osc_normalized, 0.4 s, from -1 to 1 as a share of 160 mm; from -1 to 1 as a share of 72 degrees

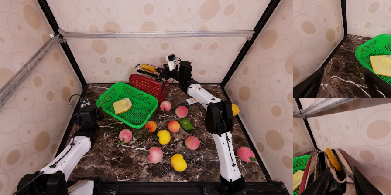R 659 -41 249, 75 65 -11, 65 -76 -2, 52. L 360 389 177, 77 48 -42, 47 -87 -13, 91. Camera -54 62 800, 64 0 -77, 0 -100 0

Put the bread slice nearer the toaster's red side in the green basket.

[-0.001, 0.005, -0.005, 0.000, 0.000, 0.000, -0.15, 0.000, 0.000, 0.000, 0.000, 0.000, 0.000, -1.00]
